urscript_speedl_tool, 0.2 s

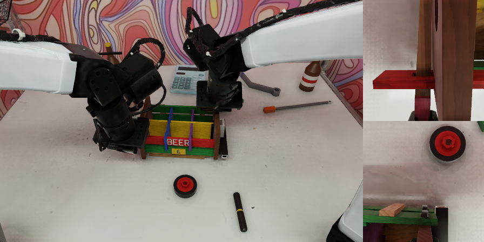R 80 396 478, 4 87 49, 100 0 -7, 10. L -127 416 360, 3 97 24, 99 1 -14, 11. Camera 495, -2 68 74, 100 3 0

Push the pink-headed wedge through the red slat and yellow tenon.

speedl(in_tool([0.000, 0.000, 0.000, 0.00, 0.00, 0.00]), a=5) # right
rq_move(255) # right
speedl(in_tool([0.002, 0.001, -0.001, 0.00, -0.01, 0.00]), a=5) # left
rq_move(255) # left
